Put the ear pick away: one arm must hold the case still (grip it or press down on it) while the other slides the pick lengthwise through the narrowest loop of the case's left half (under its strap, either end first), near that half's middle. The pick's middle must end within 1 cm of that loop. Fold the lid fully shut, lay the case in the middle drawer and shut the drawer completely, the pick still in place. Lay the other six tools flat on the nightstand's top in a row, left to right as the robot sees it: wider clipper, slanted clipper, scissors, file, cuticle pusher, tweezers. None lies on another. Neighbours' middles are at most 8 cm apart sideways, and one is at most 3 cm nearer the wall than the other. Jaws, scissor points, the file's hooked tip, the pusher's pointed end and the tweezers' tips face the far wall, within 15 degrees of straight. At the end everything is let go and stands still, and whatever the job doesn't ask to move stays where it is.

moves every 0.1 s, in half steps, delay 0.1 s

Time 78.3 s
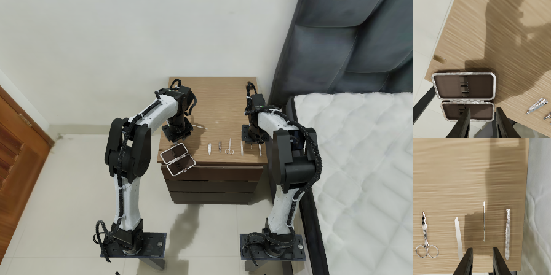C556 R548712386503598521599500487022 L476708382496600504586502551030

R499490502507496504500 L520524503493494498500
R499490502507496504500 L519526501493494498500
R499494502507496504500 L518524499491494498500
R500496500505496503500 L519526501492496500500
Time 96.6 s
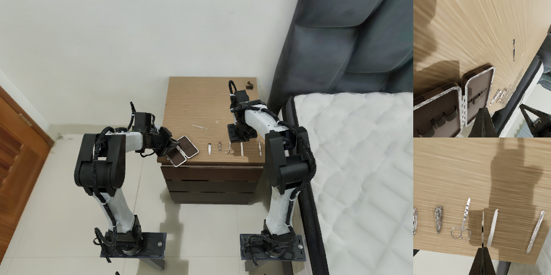C556 R532707384499599517600499510001 L475714386563568539547428550000

R421492471485464498500 L504526507
R419498465482462497500 L504534507
R424498468483466499500 L505540505498500501500
R420498467485464498500 L507538502
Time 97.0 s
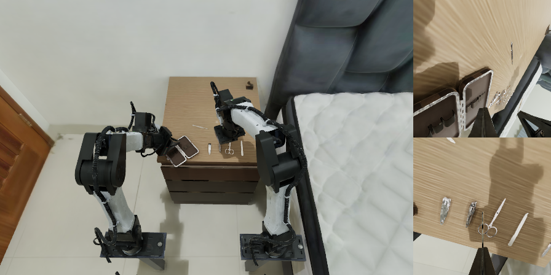C556 R520706381498599512596499527001 L475715387563567540547427549000

R422500466484464496500 L507534502
R420502467484466496500 L508534500
R422506466484468496500 L508538498
R432510465484472496500 L507536496
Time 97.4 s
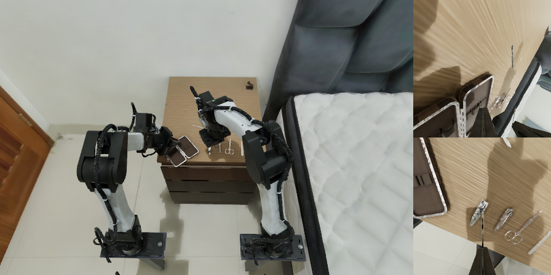C556 R507707378499600507590498543001 L475716389563566541547426548000

R443510468486478496500 L507534496
R454508471487482498500 L505532496
R466504474489486499500 L505532496
R473504479492490500500 L505534495
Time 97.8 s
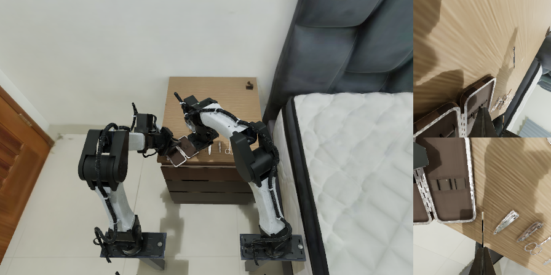C556 R498710376501600503585498552001 L476717389563566541546426548000

R480506481492492500500 L505532496
R480508483494494500500 L507532496
R481510485494494500500 L507532496
R482508487494494502500 L507530496
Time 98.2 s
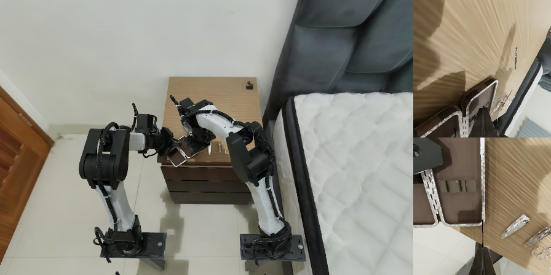C556 R495712375502600501584498554001 L476718389563566541546426548000

R480508489496496501500 L505530496
R481506491 L503530497
R481502493 L503530497
R484498494 L503528495
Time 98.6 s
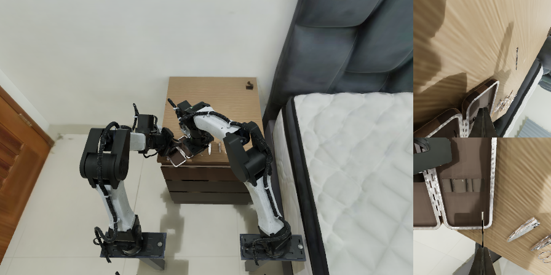C556 R494714373503600500583498556001 L476719389563566541546426548000

R487496498 L503526495
R487496499 L503526497
R487496499 L503526495
R487496499 L503522495
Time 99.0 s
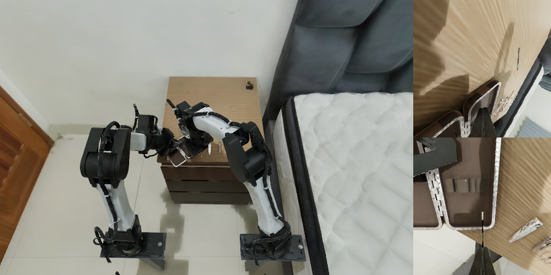C556 R494714373503600500583498556001 L476720389563566540546426549000

R489496499 L501514498
R491498496 L499510498
R495498497 L499510496
L499510496
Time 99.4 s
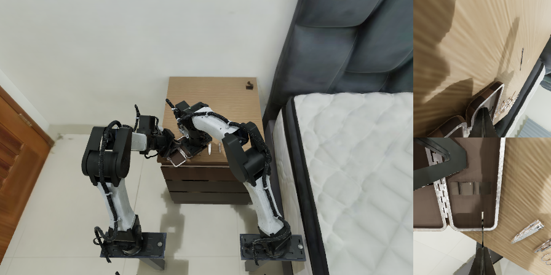C556 R493714373502600500583499556001 L477721389564566540547426548000

L499510496
L497510497
L496510495
L496510495
L498508494
L498508494
L498508494
L498508494
L498508494
L498506494
L499506496
R500506500498496501507 L498508494
R499510502498494501500 L499506496
R499514502498492501500 L499506496
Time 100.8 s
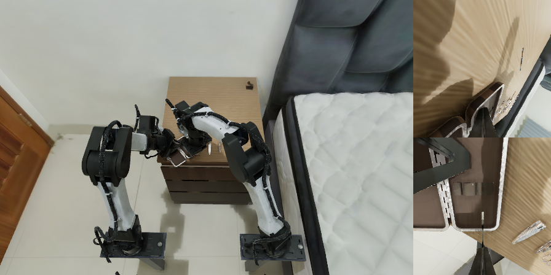C556 R492714373501600499583499556001 L477721389564566540547426548000

R497514505500490500500 L499506496
R498512507501488502500 L499506496
R496512509502486501500 L499506496
R495510510503488503500 L499506496
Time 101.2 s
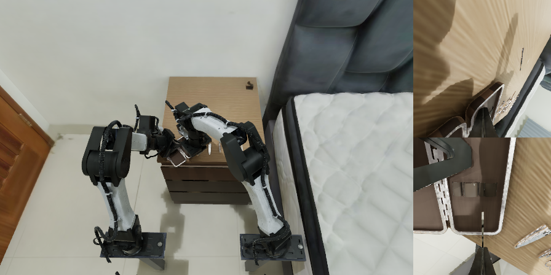C556 R492716373502600498581500558001 L477721389564566540547426548000

R494508508503492503500 L499506496
R496504507503494503500 L498506494
R498504507 L499506496
R499504504 L499506496
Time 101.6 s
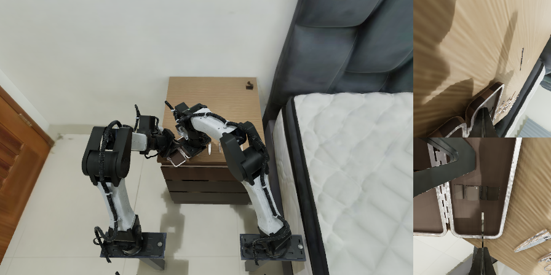C556 R492716373502600498580500560001 L477721389564566540547426548000

R499504504 L499506496
R499504502 L498506494
R502504499 L498506494
R501504498 L499506496
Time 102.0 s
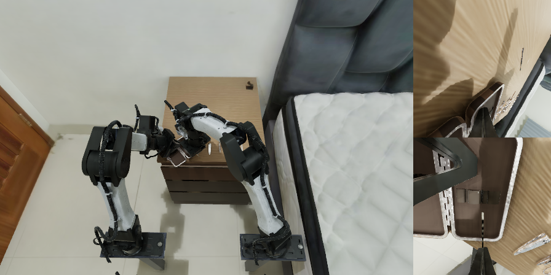C556 R491716374500600500579500562001 L477721389564566540547426548000

R503504495 L498506494
R503504495 L499506496
R503502497 L498506494
R503500497 L499506496
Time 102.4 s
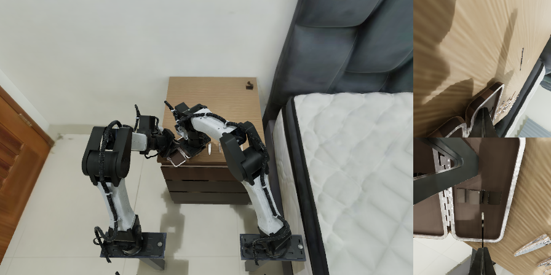C556 R491717374500600499578500562001 L477721389564566540547426548000

R502500499 L499506496
L498506494
R500500500500506500500 L499506496
R500500500500510500500 L499506496
R500500500500510500500 L499506496
R501500502500508500500 L499506496
R502500501499506498500 L498506494
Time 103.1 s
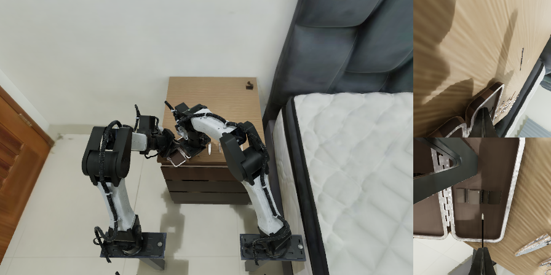C556 R491717374500600499579500561001 L477721389564566540547426548000

L499506496
L498506494
L499506496
L499506496
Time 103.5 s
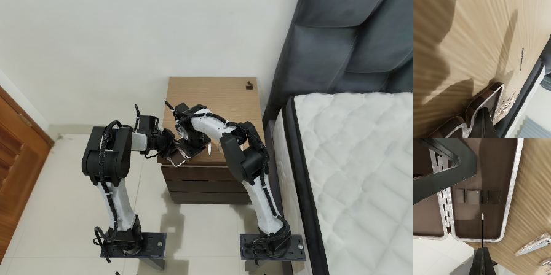C556 R491717374500600499580501560001 L477721389564566540547426548000

L498506494
L499506496
L499506496
L499506496
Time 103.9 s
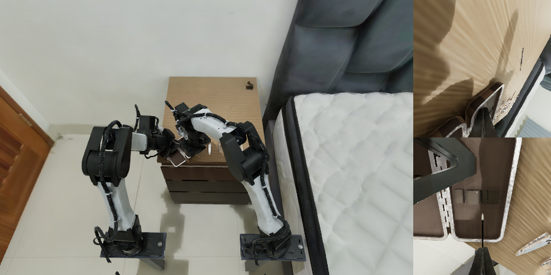C556 R491717374500600499581501559001 L477721389564566540547426548000

L499506496
L498506494
R500500500500502500500 L498506494
R500500500500504500500 L498506494
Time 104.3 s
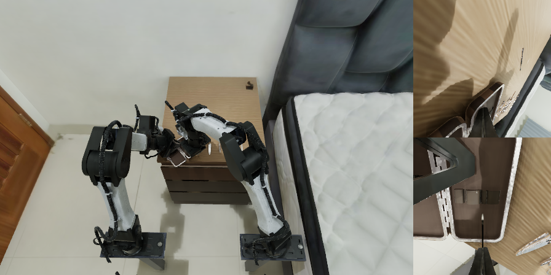C556 R491717374500600499581501559001 L477721389564566540547426548000

L498506494
L498506494
L498506494
L499506496
